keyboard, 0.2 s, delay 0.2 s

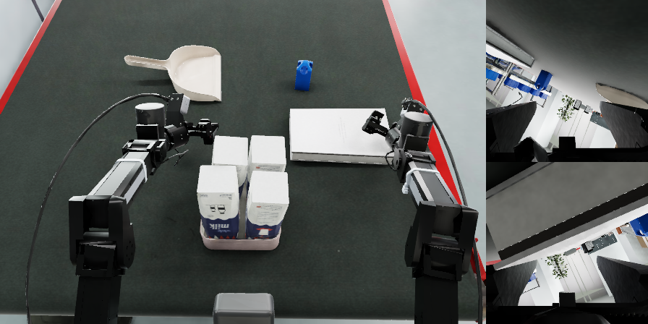R 365 802 722, 0 43 90, -89 -42 21, 84. L -123 759 688, 57 44 70, -82 40 41, 85. Camera 853, -2 80 60, 100 3 0

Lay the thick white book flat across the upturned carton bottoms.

-
